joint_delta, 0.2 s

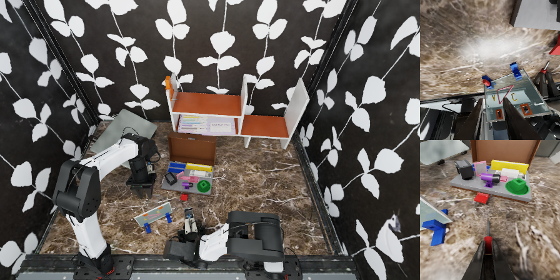R joints 85 107 40 2 57 60, 168 4 17, 86 16 -49, 18 -98 0, 12. L joints -20 108 83 -86 12 -14, 236 183 93, -40 -8 -91, -3 -99 11, 34. Camera -131 -64 882, 65 -1 -76, 0 -100 2

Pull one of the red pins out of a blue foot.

R499499500493493497488 L532482450512532403501
